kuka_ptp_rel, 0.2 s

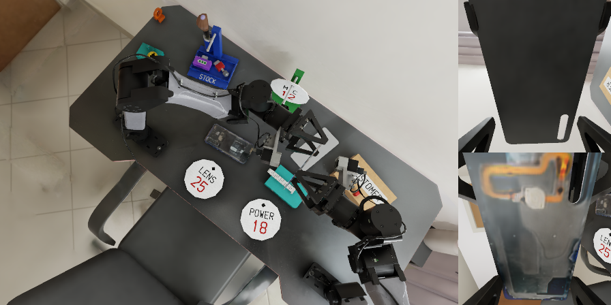R joints 46 61 41 9 -43 83, 148 -78 287, 0 99 -14, -4 -14 -99, 70. L joints -51 106 62 55 40 81, 240 -65 283, -3 -99 13, -3 -13 -99, 91. Camera -6 7 952, 15 12 -98, 63 -78 0

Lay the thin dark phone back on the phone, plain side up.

R: GRIP(53.0)
L: PTP_REL {A1 0.17, A2 0.20, A3 0.16, A4 0.04, A5 0.29, A6 -0.15}
L: GRIP(88.1)
